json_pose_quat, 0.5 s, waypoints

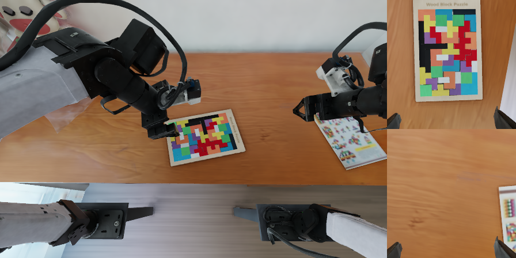R 308 -343 152, 44 9 -89, 17 -98 -1, 92. L 263 59 173, 7 -42 -91, -98 -19 1, 91. Camera 53 -1 558, 42 1 -91, 1 -100 0
{"right": {"position": [0.308, -0.343, 0.152], "rotation": [0.025, -0.969, -0.083, -0.231], "gripper": 0.092}, "left": {"position": [0.263, 0.059, 0.173], "rotation": [0.143, 0.752, -0.622, 0.165], "gripper": 0.091}}

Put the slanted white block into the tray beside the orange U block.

{"done": true}
